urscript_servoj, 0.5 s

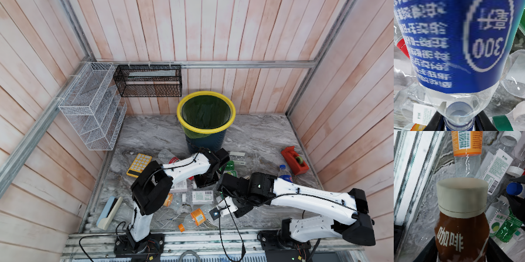R joints 69 76 66 -68 6 -51, 109 -73 157, 17 15 -97, 86 46 22, 53. L joints -52 112 85 -63 -3 -68, 228 23 63, 4 4 -100, 28 -96 -3, 29. Camera -121 69 891, 63 -2 -77, -3 -100 0
servoj([1.1962, 1.3261, 1.1448, -1.1850, 0.1027, -0.8847]) # right
rq_move(106) # right
servoj([-0.9051, 1.9582, 1.4774, -1.1031, -0.0460, -1.1816]) # left
rq_move(173) # left

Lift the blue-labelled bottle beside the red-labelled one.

servoj([0.9405, 1.3099, 1.5803, -1.2362, 0.0173, -0.9897]) # right
rq_move(127) # right
servoj([-0.6849, 1.5203, 1.2163, -1.0170, 0.1172, -1.1825]) # left
rq_move(193) # left
